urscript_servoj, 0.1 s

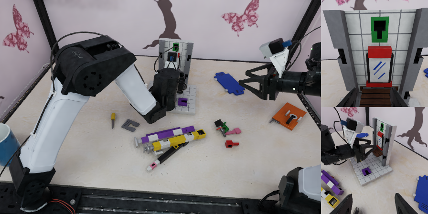R joints -15 74 43 -16 -64 -44, 319 -234 193, 52 79 -31, 84 -55 0, 59. L joints -47 129 64 63 -43 -1, 452 -11 117, 100 -6 -2, -6 -100 -2, 48. Camera -193 5 543, 72 2 -69, 5 -100 3
servoj([-0.2682, 1.2931, 0.7497, -0.2725, -1.1231, -0.7708]) # right
rq_move(95) # right
servoj([-0.8141, 2.2540, 1.1100, 1.1078, -0.7589, -0.0171]) # left
rq_move(125) # left

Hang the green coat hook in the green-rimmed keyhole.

rq_move(94) # right
servoj([-0.8398, 2.2301, 1.0680, 1.1621, -0.7588, -0.0156]) # left
rq_move(126) # left
